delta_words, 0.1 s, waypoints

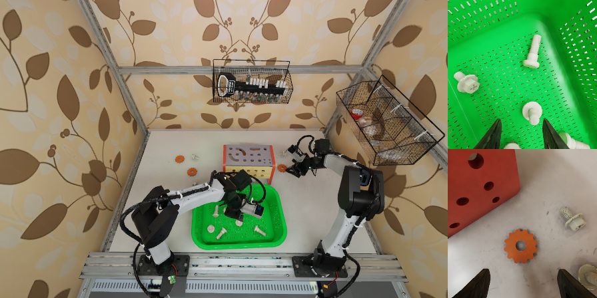R 341 818 551, -49 77 41, 62 -2 78, 72. L 69 797 288, 37 92 -15, -36 0 -93, 45. Camera 875, -1 77 63, 100 1 0

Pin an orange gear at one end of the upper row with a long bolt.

R left 1 down 6 tipnear 1 tipleft 1 open 1 L right 19 down 1 near 12 tipnear 1 cw 7 tipright 3 open 1
